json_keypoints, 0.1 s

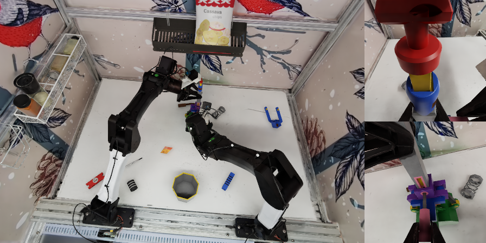R 417 -26 157, 88 9 -47, -3 -97 -25, 12. L 487 -24 231, -1 -92 -38, -100 2 -1, 18. Camera -92 14 935, 53 3 -85, 8 -100 1
{"right": {"points": [311.3, -36.2, 213.2, 417.3, -10.1, 160.8, 416.2, -41.2, 152.9]}, "left": {"points": [488.4, 86.8, 276.4, 467.9, -23.7, 230.3, 505.8, -24.4, 230.8]}}

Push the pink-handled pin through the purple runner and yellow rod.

{"right": {"points": [319.1, -37.2, 214.1, 424.9, -17.3, 160.3, 424.2, -36.7, 155.4]}, "left": {"points": [486.1, 83.8, 276.2, 470.8, -26.8, 230.5, 495.6, -27.4, 230.5]}}
